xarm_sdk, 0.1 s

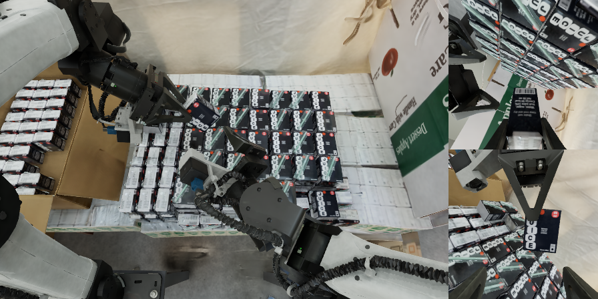R 247 23 229, 85 49 -18, 49 -61 62, 82. L 312 81 254, -10 -78 -62, 90 20 -39, 33. Camera 53 1 631, 43 1 -90, 1 -100 -1
right.set_servo_cartesian([247.4, 23.2, 229.3, 106.4, -49.6, 107.1])
right.set_gripper_position(738)
left.set_servo_cartesian([312.0, 81.3, 253.6, -147.6, 43.1, 125.9])
left.set_gripper_position(301)

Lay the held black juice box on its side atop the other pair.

right.set_servo_cartesian([255.3, 32.8, 250.6, 101.2, -52.2, 109.7])
left.set_servo_cartesian([312.3, 81.2, 253.7, -147.6, 43.2, 125.9])
left.set_gripper_position(251)
